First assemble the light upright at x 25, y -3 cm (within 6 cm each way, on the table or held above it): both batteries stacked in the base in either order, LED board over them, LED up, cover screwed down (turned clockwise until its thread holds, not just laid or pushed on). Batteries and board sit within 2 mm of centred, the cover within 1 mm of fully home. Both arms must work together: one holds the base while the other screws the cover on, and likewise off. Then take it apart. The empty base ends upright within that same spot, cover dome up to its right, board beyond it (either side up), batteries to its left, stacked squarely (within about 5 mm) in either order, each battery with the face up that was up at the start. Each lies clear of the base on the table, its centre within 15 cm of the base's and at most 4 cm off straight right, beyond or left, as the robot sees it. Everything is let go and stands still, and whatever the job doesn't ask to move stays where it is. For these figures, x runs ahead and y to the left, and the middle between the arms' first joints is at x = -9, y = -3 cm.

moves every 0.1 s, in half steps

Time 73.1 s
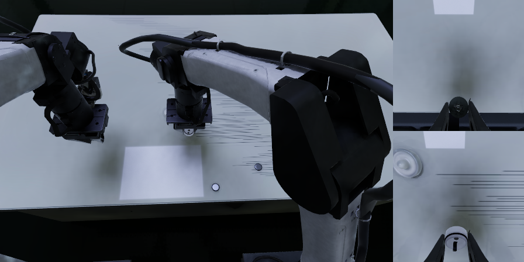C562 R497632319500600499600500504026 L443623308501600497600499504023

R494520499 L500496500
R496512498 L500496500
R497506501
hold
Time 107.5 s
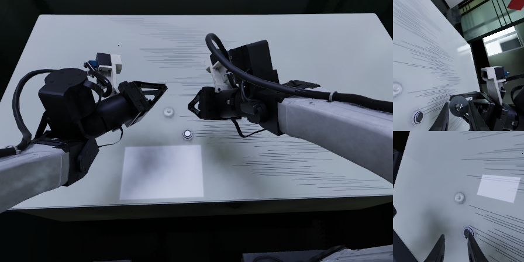C562 R500615327436564542577553536026 L484602330574521564539409484023

R499474469566442553500 L578494483453562412500
R500466467575440543495 L568508486454556437500
R502464468581440535495 L557514491460548457500
R506480468582440523494 L536510488470532475500
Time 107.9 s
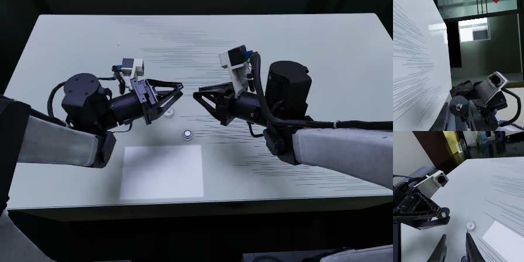C562 R502603329414520547551536578021 L493603330590502544506400493023

R509502467580442513500 L523504489480520486500
R513526471563452503500 L511498490488512492500
R518546475545462499500 L509494495495510496500
R514544480521472497500 L508496497496508498500
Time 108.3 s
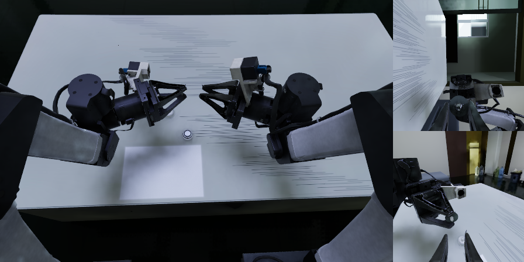C562 R504602327406500534534504594019 L495603329592501539501400499023

R507534485506480496500 L506498496498506499500
R501520489503486497500 L504500495
R502516496501492498500 L503502497
R502516501500494500500
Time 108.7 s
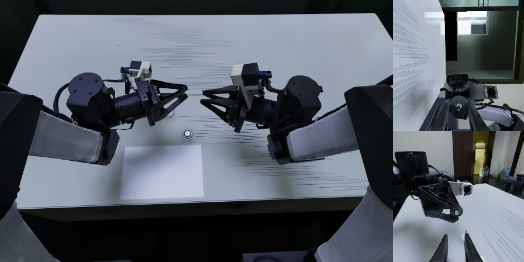C562 R504604326404500529529502596019 L496603329593500537501400499023

R504516502
R504514502
R502508501
hold
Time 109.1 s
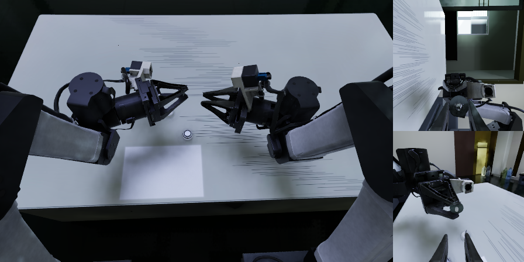C562 R505605326404500527527502596019 L496603329593501537501400499023

hold
hold
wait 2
R489496504
R479490508500498500500
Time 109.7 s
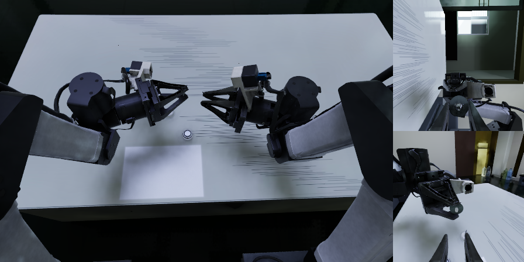C562 R505605326404500527527502596019 L496603329593501537501400500023

R464486510499496502500
R455482512499494502500
R453490507
R462498506
